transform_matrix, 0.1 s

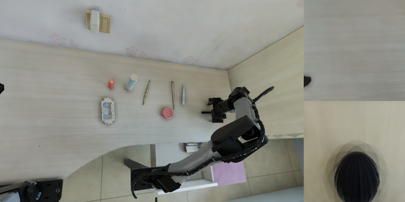R 301 -578 15, -2 -13 -99, -100 2 1, 93. L 279 269 309, 47 -2 -88, -4 -100 1, 93. Camera 146 8 705, 27 -32 -91, -4 -95 32
right matrix: -0.017 -1.000 -0.016 0.301 -0.991 0.019 -0.133 -0.578 0.133 0.014 -0.991 0.015; gripper: 0.093
left matrix: 0.882 -0.037 0.470 0.279 -0.028 -0.999 -0.025 0.269 0.471 0.008 -0.882 0.309; gripper: 0.093

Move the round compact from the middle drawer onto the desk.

right matrix: -0.016 -1.000 -0.007 0.302 -0.991 0.017 -0.133 -0.579 0.133 0.005 -0.991 0.029
